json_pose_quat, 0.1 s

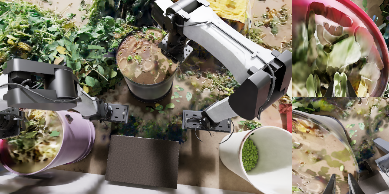R 212 -50 355, 1 -1 -100, -57 -82 0, 22. L -88 493 330, -4 13 -99, 95 32 0, 20. Camera -83 -1 923, 23 7 -97, 9 -99 -5
{"right": {"position": [0.212, -0.050, 0.355], "rotation": [0.001, 0.954, -0.299, 0.007], "gripper": 0.022}, "left": {"position": [-0.088, 0.493, 0.330], "rotation": [0.052, -0.581, -0.811, -0.040], "gripper": 0.020}}

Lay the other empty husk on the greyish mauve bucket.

{"right": {"position": [0.208, -0.050, 0.347], "rotation": [0.006, 0.954, -0.298, -0.005], "gripper": 0.023}, "left": {"rotation": [0.052, -0.582, -0.811, -0.040], "gripper": 0.017}}
